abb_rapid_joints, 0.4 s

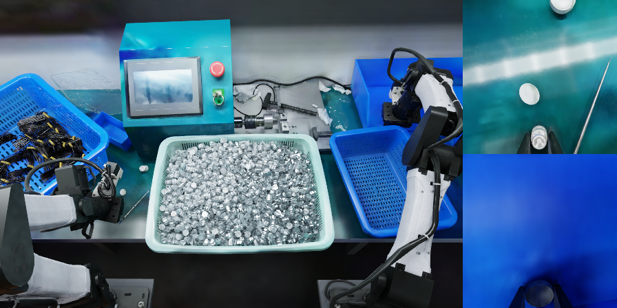R joints -20 157 140 -63 2 -12, 524 -491 18, 16 -7 -98, -15 -99 5, 23. L joints 16 85 19 1 14 25, 256 335 18, 47 -10 -88, -21 -98 1, 14. Camera -73 -1 779, 54 2 -84, 1 -100 -2
T_ROB_R: MoveAbsJ [-19.7,157.1,140.0,-63.2,1.6,-11.7], vmax, fine, tool0;
T_ROB_R: g_MoveTo 23.1;
T_ROB_L: MoveAbsJ [16.3,85.2,19.0,1.4,14.0,25.3], vmax, fine, tool0;
T_ROB_L: g_MoveTo 14.0;

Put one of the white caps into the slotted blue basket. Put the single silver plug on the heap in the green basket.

T_ROB_R: MoveAbsJ [-19.7,157.5,141.3,-64.5,1.7,-11.7], vmax, fine, tool0;
T_ROB_R: g_MoveTo 20.7;
T_ROB_L: MoveAbsJ [16.3,82.6,20.1,-1.6,14.1,25.2], vmax, fine, tool0;
T_ROB_L: g_MoveTo 12.1;
